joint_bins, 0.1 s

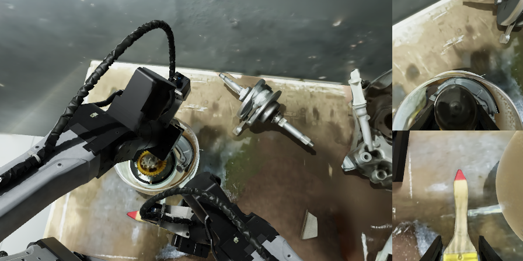R joints 53 84 31 -8 -22 -31, 133 49 35, -2 59 -81, 100 0 -3, 45. L joints -23 80 51 -34 -1 -1, 304 104 110, 43 -17 -89, -37 -93 0, 49. Camera 93 -5 700, 35 8 -93, 22 -97 0

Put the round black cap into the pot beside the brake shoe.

129 134 127 135 128 129 121 128 132 125 135 128 128 15
